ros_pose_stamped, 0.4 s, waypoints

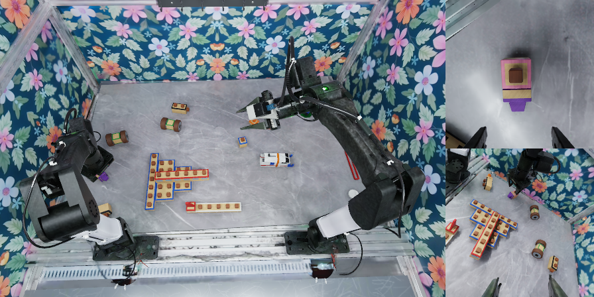R 272 -64 329, 1 90 -43, 84 23 50, 43. L 250 424 77, 13 21 -97, 85 -53 0, 54. Camera -148 10 877, 51 -2 -86, -3 -100 1
right_pose: {position: {x: 0.2717, y: -0.0642, z: 0.3287}, orientation: {x: -0.407, y: -0.743, z: -0.470, w: 0.249}}
right_gripper: {position: 0.0431}
left_pose: {position: {x: 0.2498, y: 0.4239, z: 0.0768}, orientation: {x: -0.869, y: -0.480, z: -0.108, w: 0.060}}
left_gripper: {position: 0.0536}

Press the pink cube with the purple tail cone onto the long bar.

right_pose: {position: {x: 0.2718, y: -0.0642, z: 0.3284}, orientation: {x: -0.407, y: -0.743, z: -0.469, w: 0.249}}
right_gripper: {position: 0.0421}
left_pose: {position: {x: 0.2521, y: 0.4324, z: 0.0646}, orientation: {x: -0.861, y: -0.492, z: -0.114, w: 0.067}}
